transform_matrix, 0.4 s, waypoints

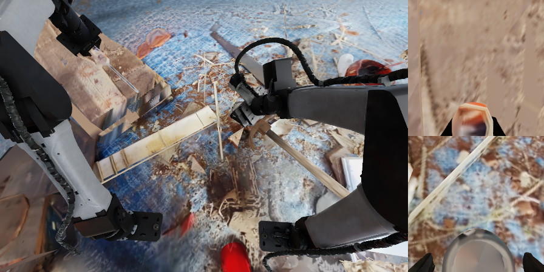R 375 -87 24, 38 43 -82, 76 -65 1, 81. L 503 402 139, 33 23 -92, 78 -61 13, 30. Camera 51 -4 567, 37 6 -93, 7 -100 -4
right matrix: 0.530 0.761 0.375 0.375 0.626 -0.649 0.432 -0.087 0.573 0.006 -0.820 0.024; gripper: 0.081
left matrix: 0.528 0.783 0.328 0.503 0.760 -0.608 0.230 0.402 0.379 0.127 -0.916 0.139; gripper: 0.030

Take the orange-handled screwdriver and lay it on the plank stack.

right matrix: 0.538 0.758 0.370 0.374 0.626 -0.653 0.427 -0.088 0.565 0.002 -0.825 0.021; gripper: 0.078
left matrix: 0.530 0.784 0.323 0.503 0.761 -0.608 0.225 0.402 0.373 0.127 -0.919 0.135; gripper: 0.029
